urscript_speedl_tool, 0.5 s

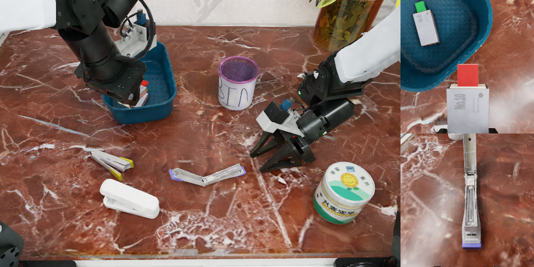R 131 544 396, -80 51 -33, -35 6 94, 38. L -125 428 451, 15 94 29, 87 1 -50, 30. Camera 571, 2 76 65, 100 -2 0

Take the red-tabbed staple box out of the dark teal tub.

speedl(in_tool([0.048, 0.013, -0.013, 0.01, 0.26, 0.48]), a=5) # right
rq_move(152) # right
speedl(in_tool([-0.028, 0.033, -0.043, -0.06, 0.00, 0.19]), a=5) # left
rq_move(179) # left
